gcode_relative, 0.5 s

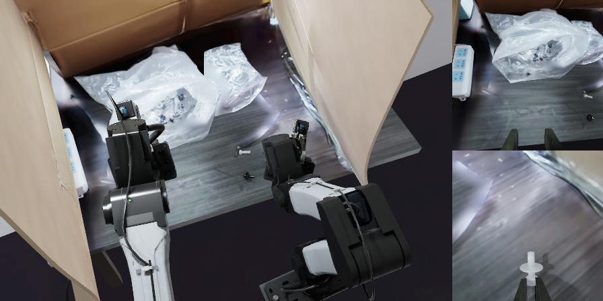R 270 -238 29, 58 -45 -67, -64 -77 -3, 9. L 287 82 262, 72 -20 -66, -17 -98 11, 24. Camera -188 130 1048, 46 -20 -86, -41 -91 0

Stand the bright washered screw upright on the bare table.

T1 G91 G1 X6.9 Y32.0 Z18.0 A1.7 B-0.1 C20.6 S0.0
T2 G91 G1 X13.3 Y-16.7 Z-39.6 A-5.7 B6.9 C-10.8 S23.6
